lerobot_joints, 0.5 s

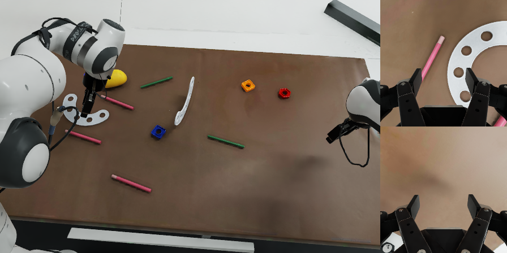R joints 10 -13 -21 -137 2 122 -41, 447 -470 137, -3 12 -99, 51 -85 -12, 76. L joints -19 22 5 -101 19 94 -116, 525 402 87, -37 44 -82, 93 22 -31, 67. Camera 14 -5 929, 48 2 -87, 6 -100 1
{"right_j1.pos": 9.6, "right_j2.pos": -12.9, "right_j3.pos": -20.6, "right_j4.pos": -137.0, "right_j5.pos": 1.9, "right_j6.pos": 122.3, "right_j7.pos": -40.9, "right_grip.pos": 87, "left_j1.pos": -19.3, "left_j2.pos": 21.9, "left_j3.pos": 5.3, "left_j4.pos": -101.3, "left_j5.pos": 19.3, "left_j6.pos": 94.5, "left_j7.pos": -116.3, "left_grip.pos": 77}

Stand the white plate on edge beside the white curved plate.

{"right_j1.pos": 5.8, "right_j2.pos": -14.7, "right_j3.pos": -22.2, "right_j4.pos": -136.3, "right_j5.pos": -5.2, "right_j6.pos": 122.0, "right_j7.pos": -38.2, "right_grip.pos": 88, "left_j1.pos": -25.0, "left_j2.pos": 30.9, "left_j3.pos": 8.4, "left_j4.pos": -92.1, "left_j5.pos": 22.0, "left_j6.pos": 88.6, "left_j7.pos": -138.3, "left_grip.pos": 76}
